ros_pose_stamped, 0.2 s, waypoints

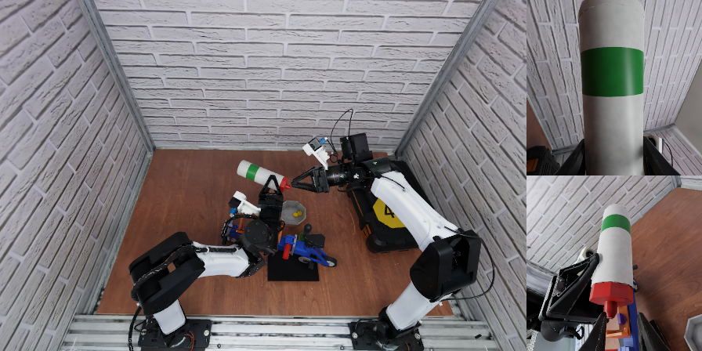R 345 -39 290, 3 93 -37, 75 -27 -60, 28. L 345 34 284, 97 -7 22, -22 2 97, 47. Camera -115 66 891, 63 -1 -78, 1 -100 2
right_pose: {position: {x: 0.3449, y: -0.0385, z: 0.2899}, orientation: {x: -0.757, y: -0.332, z: -0.245, w: 0.507}}
right_gripper: {position: 0.0276}
left_pose: {position: {x: 0.3452, y: 0.0339, z: 0.2840}, orientation: {x: 0.455, y: 0.426, z: 0.531, w: 0.575}}
left_gripper: {position: 0.0468}

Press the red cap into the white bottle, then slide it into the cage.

right_pose: {position: {x: 0.3361, y: -0.0508, z: 0.3007}, orientation: {x: -0.754, y: -0.326, z: -0.242, w: 0.515}}
right_gripper: {position: 0.0284}
left_pose: {position: {x: 0.3470, y: 0.0411, z: 0.2838}, orientation: {x: 0.449, y: 0.435, z: 0.535, w: 0.568}}
left_gripper: {position: 0.0027}
